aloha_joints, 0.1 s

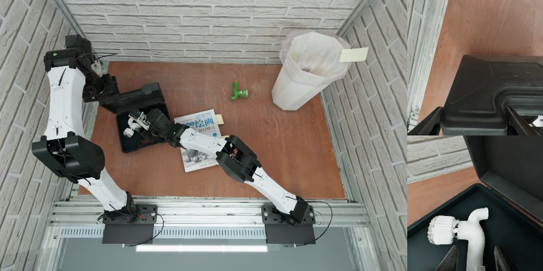R joints 58 153 122 1 -7 -4, 359 302 53, 36 80 -49, 91 -41 -1, 39. L joints 11 111 116 -81 -2 -7, 405 387 220, 24 7 -97, 30 -95 0, 73. Camera -12 37 844, 38 -1 -92, 0 -100 2
[0.191, 1.931, 2.018, -1.410, -0.033, -0.118, 0.82, 1.019, 2.663, 2.131, 0.019, -0.118, -0.070, 0.44]

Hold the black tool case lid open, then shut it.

[0.191, 1.931, 2.018, -1.410, -0.033, -0.118, 0.79, 1.025, 2.677, 2.123, 0.036, -0.133, -0.084, 0.47]
